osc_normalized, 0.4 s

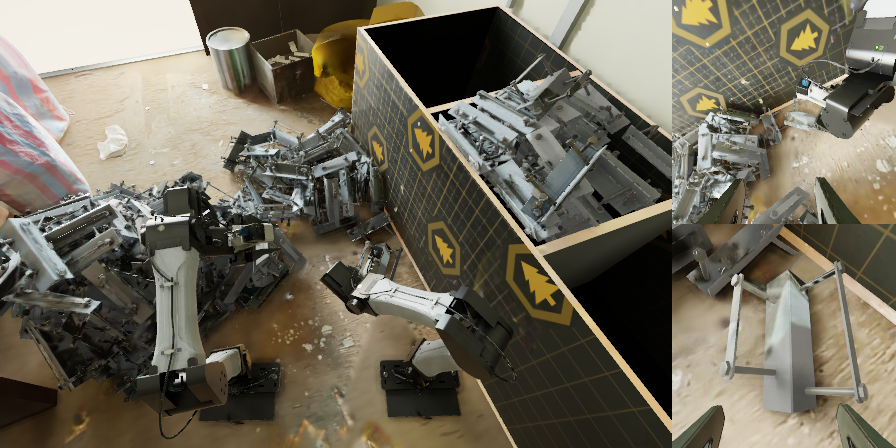R 245 -113 72, 65 -27 -71, -39 -92 -1, 75. L 217 117 339, 30 -86 -41, -90 -11 -42, 47. Camera -166 0 964, 56 -2 -83, -2 -100 1

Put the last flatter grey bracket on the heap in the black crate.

[-0.001, -0.002, -0.005, 0.008, 0.002, -0.001, -0.66, 0.000, 0.000, 0.000, 0.000, 0.000, 0.000, -0.01]
